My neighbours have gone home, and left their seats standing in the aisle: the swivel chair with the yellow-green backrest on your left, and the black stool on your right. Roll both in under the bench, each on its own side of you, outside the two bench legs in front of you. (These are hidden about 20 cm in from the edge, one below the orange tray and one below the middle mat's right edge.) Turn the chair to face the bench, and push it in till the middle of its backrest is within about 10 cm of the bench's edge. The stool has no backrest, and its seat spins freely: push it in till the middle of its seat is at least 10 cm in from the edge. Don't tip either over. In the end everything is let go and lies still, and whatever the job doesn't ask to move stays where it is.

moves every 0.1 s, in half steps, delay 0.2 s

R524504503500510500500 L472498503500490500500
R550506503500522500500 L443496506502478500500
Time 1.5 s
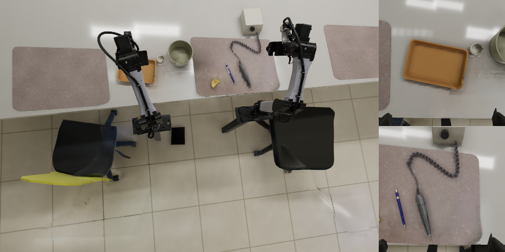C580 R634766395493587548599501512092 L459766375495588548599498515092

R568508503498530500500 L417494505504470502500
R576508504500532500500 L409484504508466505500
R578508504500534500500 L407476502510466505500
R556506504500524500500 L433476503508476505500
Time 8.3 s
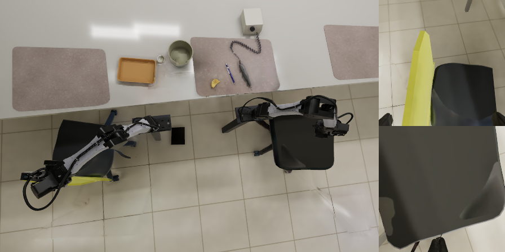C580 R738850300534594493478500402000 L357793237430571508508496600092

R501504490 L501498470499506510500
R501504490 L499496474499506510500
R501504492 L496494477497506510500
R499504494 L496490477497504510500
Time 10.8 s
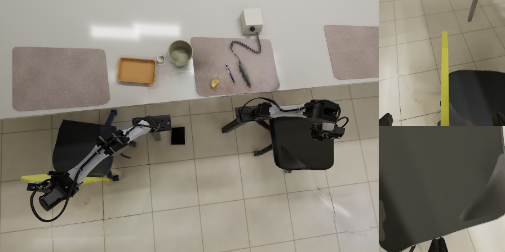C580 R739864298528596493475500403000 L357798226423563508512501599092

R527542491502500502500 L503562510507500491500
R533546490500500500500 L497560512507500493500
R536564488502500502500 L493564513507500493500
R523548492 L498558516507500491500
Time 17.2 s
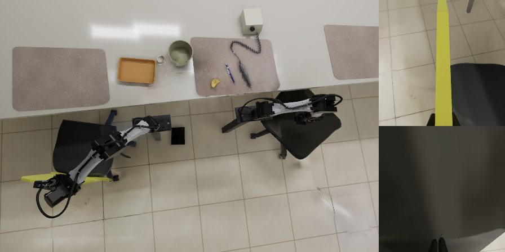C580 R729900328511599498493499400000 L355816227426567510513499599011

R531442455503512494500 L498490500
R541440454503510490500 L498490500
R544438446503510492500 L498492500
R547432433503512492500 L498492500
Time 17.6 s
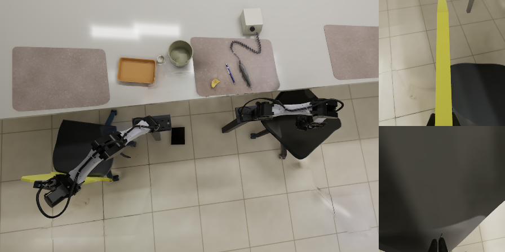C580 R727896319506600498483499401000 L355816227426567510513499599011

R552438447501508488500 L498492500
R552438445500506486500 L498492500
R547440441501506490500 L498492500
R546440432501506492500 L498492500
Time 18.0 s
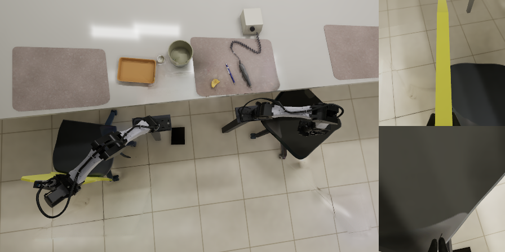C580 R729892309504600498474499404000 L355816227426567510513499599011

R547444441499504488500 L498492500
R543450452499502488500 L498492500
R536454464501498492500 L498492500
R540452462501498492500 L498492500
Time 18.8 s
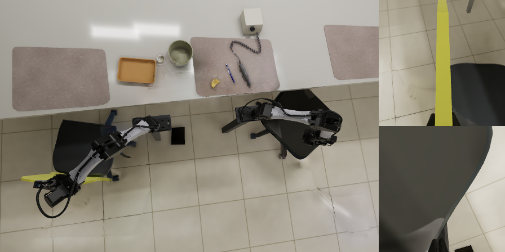C580 R733886293504600497464499407000 L355816227426567510513499599011

R524472482501498494500 L498492500
R520474484 L498492500
R524474482501496494500 L498492500
R521478488501496494500 L498492500
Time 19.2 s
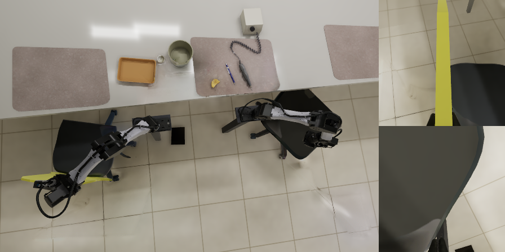C580 R733885290504600497462499407000 L355816227426567510513499599011

R519480494500496496500 L498492500
R516482500502494496500 L498494500
R518482500502494496500 L498494500
R518482500500494496500 L498494500
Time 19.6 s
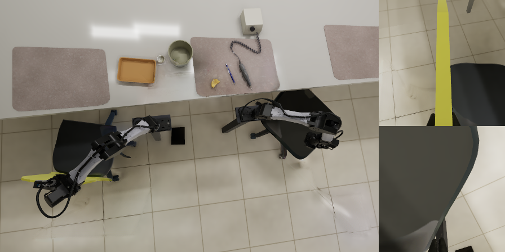C580 R734884288505600497462499408000 L355816227426567510513499599011

R518484500500496496500 L498494500
R514486502 L498494500
R510488501 L498494500
R508492503 L498494500
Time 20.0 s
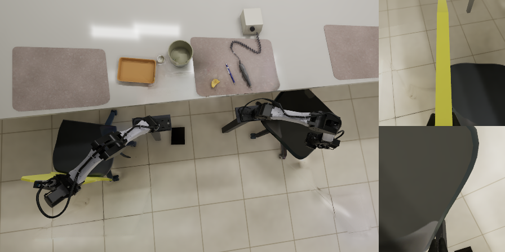C580 R735883287505600497463499407000 L355816227426567510513499599011

R506492501 L498494500
R506492501 L498494500
R504494500 L498494500
R504494500 L498494500
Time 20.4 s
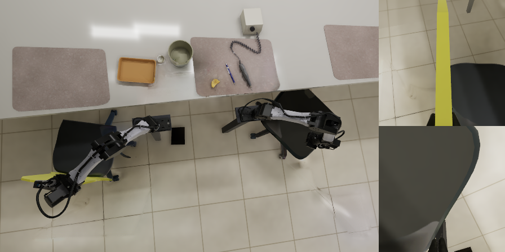C580 R736883288505600498463500407000 L355816227426567510513499599011

R504494500 L498494500
R504494500 L498494500
R504494498 L498494500
R502494498 L498494500
R504494498 L498494500
R504494498 L498494500
R504494498 L498494500
R502496498 L498494500
R502496498 L498494500
L498494500
L498494500
L498494500
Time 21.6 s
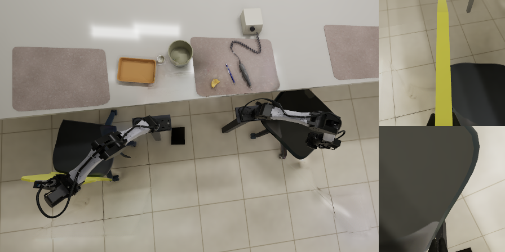C580 R736882288506600497463500407000 L356816227426567510512498599011

R507516477500502496500 L504496519500498500490
R515532453501504492500 L510496535500496502490
R515550437501504490500 L520498554500492500490
R506576430503506490500 L528500573502492500490
R488598440506506497500 L527500581502492500490
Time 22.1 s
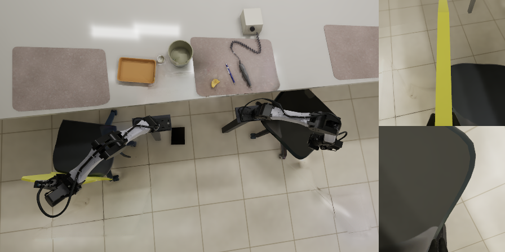C580 R740880283512599496462501407000 L357816228426567508510499599011

R485606448508504497500 L522500591502496498490
R493604449507504495500 L515500600502498500490
R497598449507504493500 L509500608502502500490
R495600453507506489500 L505500619502504502490
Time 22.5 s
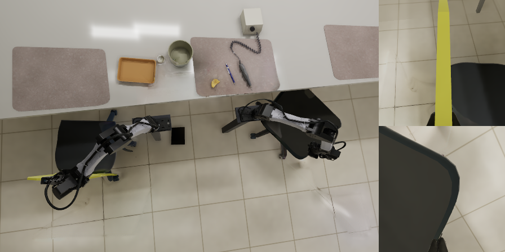C580 R744888271520598495458504409000 L364816232426568500499499600011

R493606455507508487500 L502500629502508504490
R488610461507508487500 L504500633502510504490
R485616470510510485500 L499498641502516504490
R482618480510510481500 L496498646499518506490
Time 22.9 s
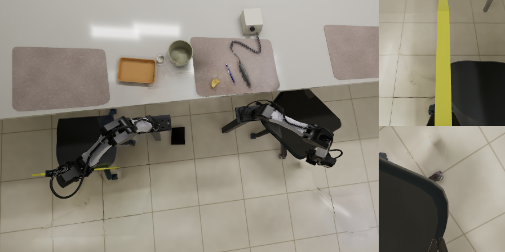C580 R749897259530595493454508412000 L368816241428569493490499599011

R500500500500500500500 L500500500500500500490
R500500500500500500500 L500500500500500500490
R511490493 L488498485498506502490
R513496491495500493500 L485496470496504504490
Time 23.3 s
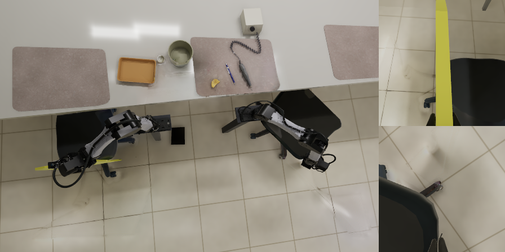C580 R749905254537593493452512413000 L370815250430571493486497599011

R500506500 L482498462496504504490
R500506500 L477496451495504506490
R500506500 L476498443495504506490
R500506500 L474498441495502508490
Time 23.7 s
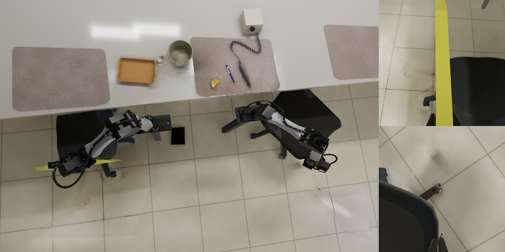C580 R750904253539592491452512413000 L371815249431572494487496599011

R500506500 L470498442497502508490
R498506502 L468500446497502508490
R498506502 L465500448497500508490
R496506504 L467500448497500508490
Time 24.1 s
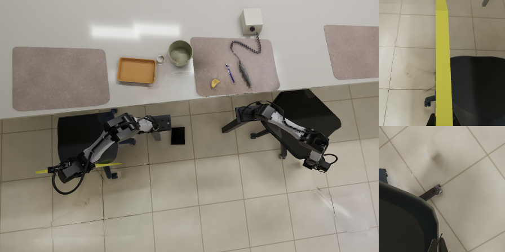C580 R751904253539592491452512413000 L371815244431573495489497599011

R496506504 L468500446497500510490
R496508504 L468500444497498510490
R496506504 L471500451497498510490
R496506504 L472500457497498510490
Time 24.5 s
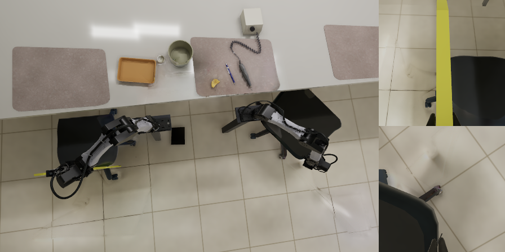C580 R751904253540591491452512413000 L370815240431573496490497599011

R496506504 L474502465497498508490
R496506504 L473500469497498508490
R496506504 L473500473497498508490
R496506504 L473500475497500510490
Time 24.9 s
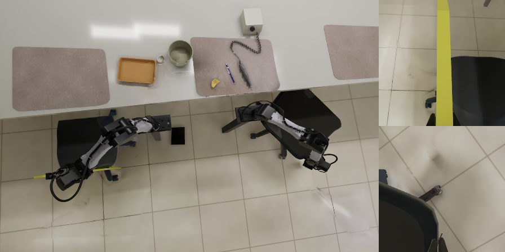C580 R751904253540591491452512413000 L370815237431573495489496599011

R496506504 L473502475497500510490
R489526507504502500500 L471502493497500510490
R483544508506504499500 L471502509495500510490
R470572513510506499500 L470502533495500510490
R455602521518508500500 L472504557495500508490
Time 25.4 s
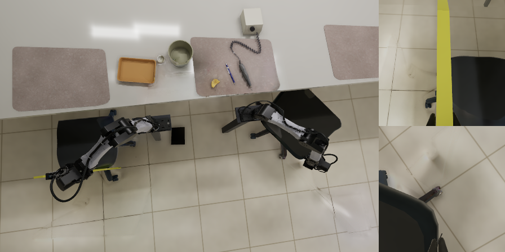C580 R752903252541591490452512413000 L370815237431573495489496599011

R457590526518508502500 L478504556495500506490
R468586515514508500500 L482504571
R488578499509508495500 L479504578498506504490
R495580493507506493500 L483504579495508506490
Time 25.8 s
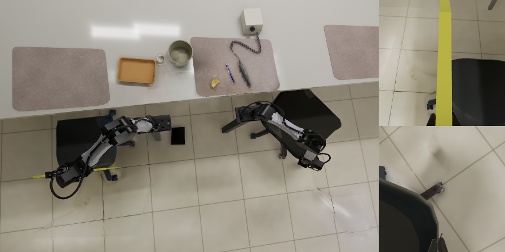C580 R748915256540591493451514414000 L369815239430571491485499599011

R488592499508506497500 L482504595495512506490
R486598498508504499500 L482504611495516506490
R488570499508504499500 L479504598495520506490
R484540514510502503500 L476504612495524506490
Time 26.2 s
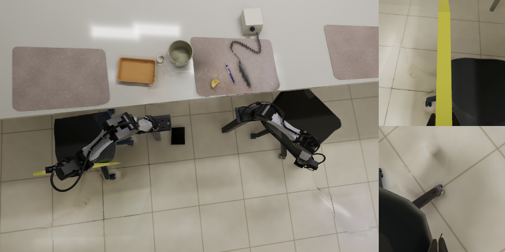C580 R748927255543590492451516414000 L369815245431571488481498598011

R491516525512498505500 L473504624495526506490
R497506524510496505500 L475504618493528505490
R499506542511492507500 L474504630493530505490
R503508563513488509500 L473504638493534507490
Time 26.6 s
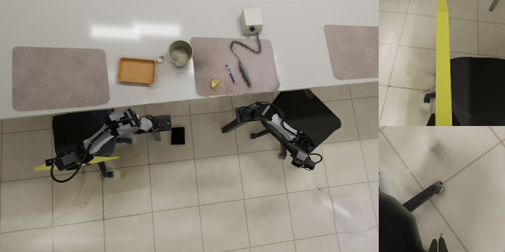C580 R747933256541591494450516415000 L368815254432572487479498598011

R507506567513486509500 L477504624491532507490
R512504594515480512500 L476504628491534507490
R517504621519472512500 L476504632489532507490
R521502623521472510500 L481504619489530507490
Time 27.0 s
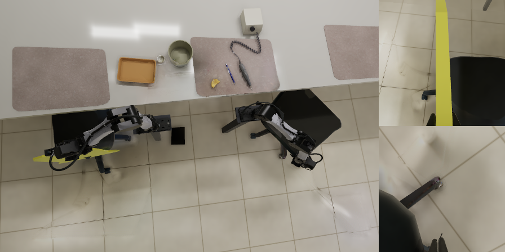C580 R746933257536593494450514415000 L366815265432572489481497598011

R500500500500500500500 L500500500500500500490
R500500500500500500500 L500500500500500500490
R494502495 L495498491
R488504497 L494498479
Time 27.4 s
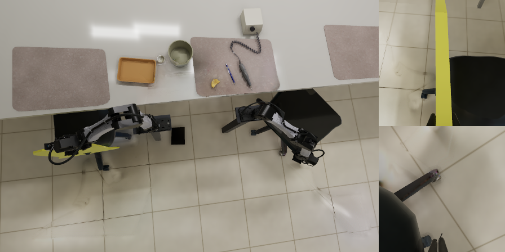C580 R747934264531595496455511412000 L366815271432573492484496599011

R488502497 L493498473
R490502497 L492498467
R490502497 L490498463
R490502497 L488498461
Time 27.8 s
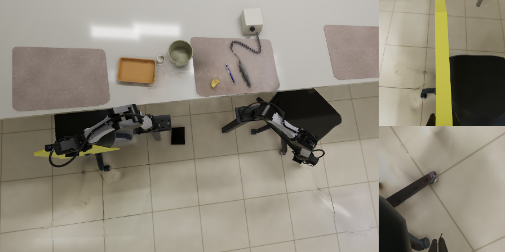C580 R747933264531595496455511412000 L367815269432573493486496599012

R492502495 L484498458
R494502495 L482498458
R494500495 L479498455497498506490
R496500496 L475498453499498506490
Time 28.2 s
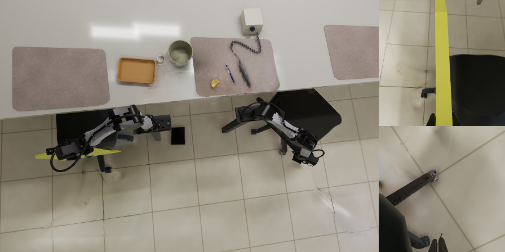C580 R746934264530595497454512412000 L369815265433574494487496599012

L473498453499498506490
L469498450499498508490
L468498460499498508490
L464498462499498510490
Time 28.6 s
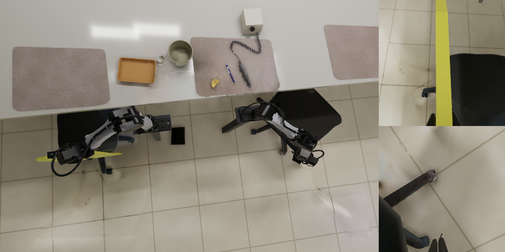C580 R746934264530595497454512412000 L371814261434575494487497599011

L466498464499498508490
L467498468499496508490
L467498472499496510490
L464498476499498510490
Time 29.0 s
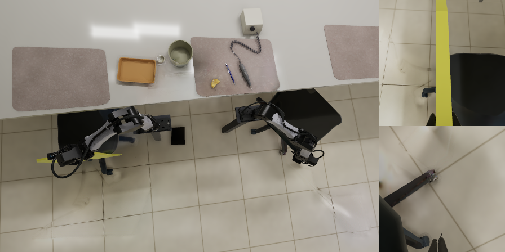C580 R746934264530595497454512412000 L371814260434575494487496599011

L464500476499498508490
L464500476499498508490
L464498476499498510490
L464500476499498508490
L464500476499498508490
R506498515504496498500 L462498494499500510490
R513496532508492499500 L461498510497504510490
R520494556514486498500 L457500530497506510490
R526492575519482496500 L452500549495508510490
R532492596518476498500 L447500561495510510490
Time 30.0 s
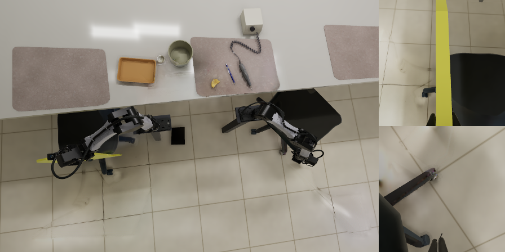C580 R745934265529596498454512412000 L371814259434575494487496599011

R530492610516472504500 L446500573495514510490
R531490606514474503500 L448502569495518512490
R538490629516468502500 L448502571495522512490
R500500500500500500500 L500500500500500500490
